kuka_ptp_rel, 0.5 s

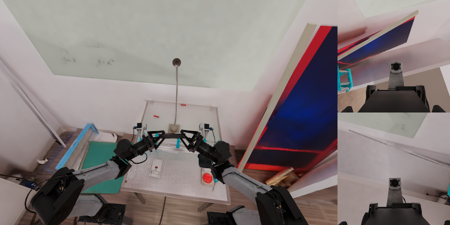R joints 25 79 31 55 -36 81, 311 -55 280, 48 87 10, 24 -2 -97, 94. L joints -31 80 29 59 26 -82, 305 41 275, 54 -83 13, -24 -1 97, 78. Camera -64 -4 883, 65 3 -76, 7 -100 2

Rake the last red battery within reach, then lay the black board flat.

R: PTP_REL {A1 -0.37, A2 0.29, A3 -0.09, A4 0.66, A5 -0.67, A6 -0.18}
R: GRIP(64.2)
L: PTP_REL {A1 0.00, A2 0.02, A3 -0.02, A4 0.11, A5 0.24, A6 -0.06}
L: GRIP(64.6)
